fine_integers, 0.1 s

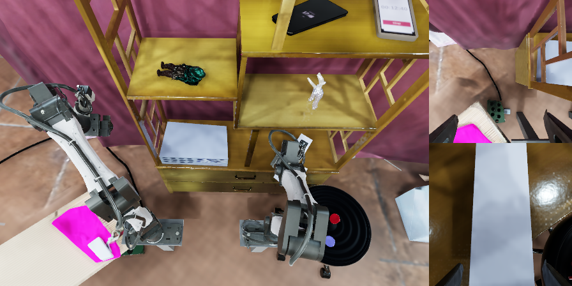R 264 -308 51, 46 -33 -83, -58 -81 1, 82. L 275 381 311, 49 -1 -87, -1 -100 0, 92. Camera -163 -16 983, 49 1 -87, 2 -100 -1
26418,-30756,5107,27001,-8675,8321,8215,27472,38059,31147,30336,-122,8012,9180

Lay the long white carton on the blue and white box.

27668,-30971,5394,27082,-8452,8617,8200,27481,38061,31169,30337,-130,8028,9180
